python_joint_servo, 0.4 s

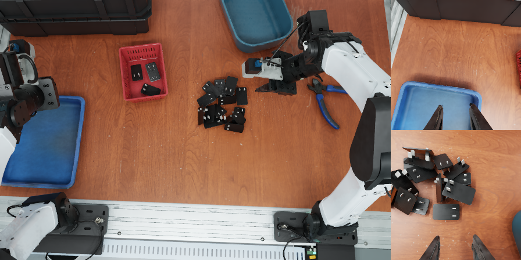R joints 8 109 74 -47 -34 -86, 356 -160 69, 3 57 -82, 99 8 9, 39. L joints 10 65 43 -33 0 0, 293 351 131, 56 10 -82, 17 -99 0, 30. Camera 8 4 855, 26 -1 -96, 4 -100 2
right.servo_j([0.136, 1.904, 1.292, -0.819, -0.588, -1.507])
right.gripper.move(0.039)
left.servo_j([0.179, 1.130, 0.747, -0.571, 0.005, 0.002])
left.gripper.move(0.030)

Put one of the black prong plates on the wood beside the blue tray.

right.servo_j([0.126, 1.906, 1.284, -0.818, -0.616, -1.514])
right.gripper.move(0.038)
left.servo_j([0.179, 1.129, 0.748, -0.573, 0.007, 0.004])
